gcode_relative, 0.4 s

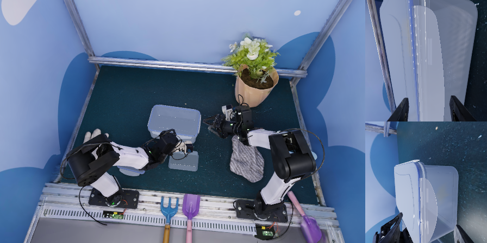R 347 -72 98, 35 82 -46, -5 -47 -88, 57. L 288 89 76, 83 -19 -52, -52 5 -85, 43. Camera -192 21 987, 52 2 -85, 8 -100 2

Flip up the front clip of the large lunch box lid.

T1 G91 G1 X0.0 Y0.0 Z0.0 A-0.1 B-0.1 C0.1 S57.0
T2 G91 G1 X-0.2 Y0.9 Z0.1 A0.1 B-0.1 C0.5 S35.1
